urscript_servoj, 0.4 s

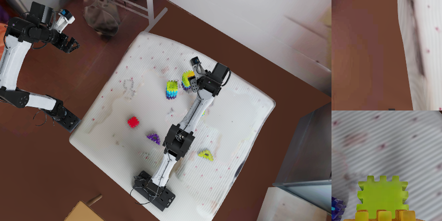R joints 6 128 122 -58 -36 -49, 513 -160 184, 30 62 -72, 90 -45 -1, 51. L joints 12 76 97 -83 6 11, 274 352 315, 48 0 -88, 0 -100 0, 94. Camera 30 -353 1234, 25 18 -95, 60 -80 0
servoj([0.1003, 2.2277, 2.1368, -1.0197, -0.6216, -0.8610]) # right
rq_move(118) # right
servoj([0.2155, 1.3219, 1.6886, -1.4459, 0.1108, 0.1899]) # left
rq_move(1) # left

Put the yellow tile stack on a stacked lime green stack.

servoj([0.1516, 2.2722, 2.1470, -0.9543, -0.5975, -0.8058]) # right
rq_move(168) # right
rq_move(0) # left
